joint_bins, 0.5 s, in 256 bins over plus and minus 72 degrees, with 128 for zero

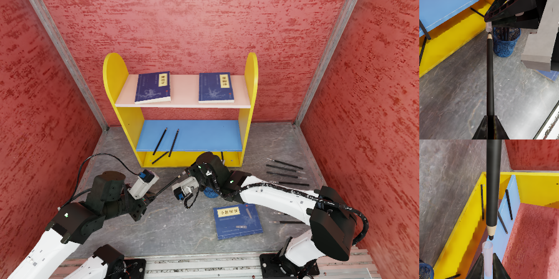R joints 53 86 60 -4 5 -86, 288 48 211, 58 62 -52, 37 37 85, 10. L joints -30 40 47 -50 11 11, 181 164 223, 51 -52 -68, -71 -70 0, 7. Camera -125 -22 855, 66 -2 -75, -3 -100 0

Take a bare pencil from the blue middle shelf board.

129 128 129 127 129 129 0 126 128 128 128 127 127 0
